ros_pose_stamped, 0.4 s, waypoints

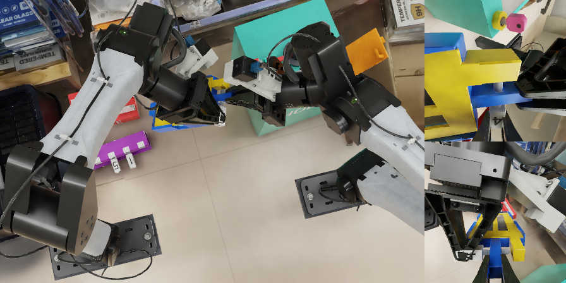R 196 -48 344, 25 82 -52, 94 -34 -7, 14. L 167 -14 334, -47 -65 -59, -13 -62 78, 13. Camera -8 36 1157, 16 -4 -99, -23 -97 0
right_pose: {position: {x: 0.1960, y: -0.0485, z: 0.3444}, orientation: {x: -0.723, y: -0.486, z: -0.382, w: 0.309}}
right_gripper: {position: 0.0139}
left_pose: {position: {x: 0.1673, y: -0.0138, z: 0.3338}, orientation: {x: 0.878, y: -0.163, z: -0.193, w: 0.407}}
left_gripper: {position: 0.0132}

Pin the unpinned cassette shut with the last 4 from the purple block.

right_pose: {position: {x: 0.1931, y: -0.0481, z: 0.3442}, orientation: {x: -0.720, y: -0.489, z: -0.379, w: 0.314}}
right_gripper: {position: 0.0000}
left_pose: {position: {x: 0.1768, y: -0.0165, z: 0.3329}, orientation: {x: 0.877, y: -0.165, z: -0.184, w: 0.411}}
left_gripper: {position: 0.0000}
